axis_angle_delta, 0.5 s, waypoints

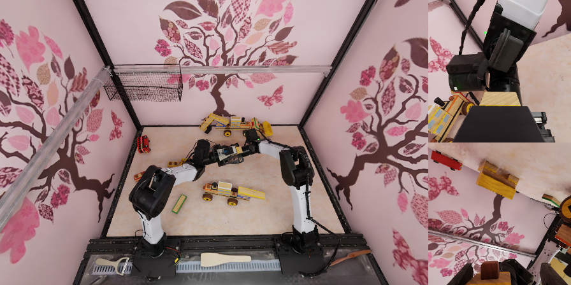R 402 -8 115, -18 95 -25, -86 -28 -43, 58. L 380 -46 197, 38 -91 -17, -84 -26 -48, 31. Camera -123 63 887, 63 -1 -77, -2 -100 0

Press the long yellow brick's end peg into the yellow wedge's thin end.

right position: 0.7 -0.2 1.5; rotation: -0.15 -0.96 -0.22 4.8; gripper: 1.8
left position: 0.0 0.0 -0.1; rotation: 0.32 0.01 0.95 0.9; gripper: 1.7
